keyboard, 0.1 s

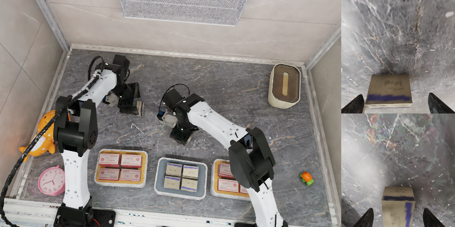R 69 885 351, 0 100 0, 52 0 85, 63. L -121 877 483, 37 93 0, 3 -1 100, 80. Camera 917, 2 89 45, 100 -2 0

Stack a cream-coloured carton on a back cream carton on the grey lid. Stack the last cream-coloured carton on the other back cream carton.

R> x13 L> r1 x15
